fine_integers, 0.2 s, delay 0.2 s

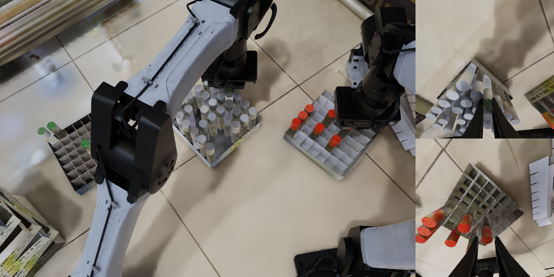R 251 -289 93, 2 -2 -100, -22 -97 1, 29. L 377 -70 91, 5 0 -100, -22 -98 -1, 15. Camera 6 0 705, 40 -1 -92, -15 -99 -5
25087,-28943,9258,31048,-3531,354,2872,37733,-7030,9081,-31168,3483,-798,1510

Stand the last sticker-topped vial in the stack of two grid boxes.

25161,-28971,11598,31111,-3540,358,2998,37456,-6823,12430,-31436,3500,-1482,1027
